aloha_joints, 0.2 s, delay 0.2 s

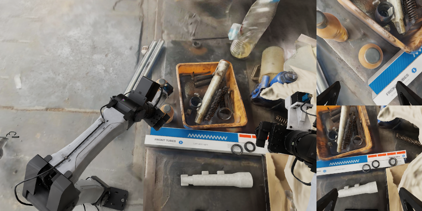R joints -12 76 97 -85 -6 -12, 270 -266 301, 46 1 -89, 3 -100 0, 95. L joints -21 84 66 -44 7 12, 329 86 138, 39 -27 -88, -56 -83 0, 88. Camera 49 16 820, 41 9 -91, 23 -97 0
[-0.364, 1.473, 1.147, -0.761, 0.118, 0.206, 0.93, -0.202, 1.328, 1.700, -1.476, -0.102, -0.210, 1.00]

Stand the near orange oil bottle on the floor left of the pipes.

[-0.410, 1.640, 1.085, -0.528, 0.096, 0.166, 0.92, -0.202, 1.328, 1.700, -1.476, -0.102, -0.210, 1.00]
